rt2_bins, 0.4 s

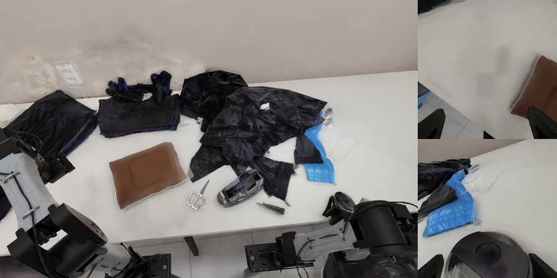R 140 -503 32, 90 -35 -26, -41 -89 -22, 91. L 252 452 212, 24 21 -95, 66 -75 0, 89. Camera -82 -14 837, 57 -3 -82, -9 -100 -3

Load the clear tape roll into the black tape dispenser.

0 128 128 128 128 127 128 1 128 128 128 128 128 128 7
